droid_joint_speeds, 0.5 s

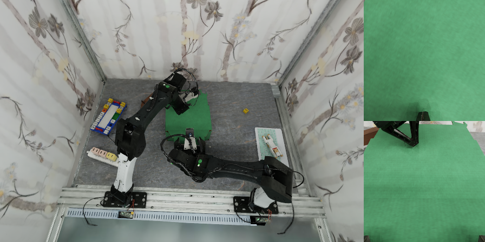R joints 72 95 62 -20 57 48, 251 13 157, 89 4 -45, 6 -100 2, 94. L joints -28 122 117 -61 12 27, 431 45 145, 23 -34 -91, -84 -54 -1, 0. Camera -122 33 974, 50 2 -86, 4 -100 0

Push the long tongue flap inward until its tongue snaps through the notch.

[0.00, 0.00, 0.00, 0.00, 0.00, 0.00, 0.01, -0.02, 0.25, 0.31, -0.35, -0.10, -0.01, 1.00]
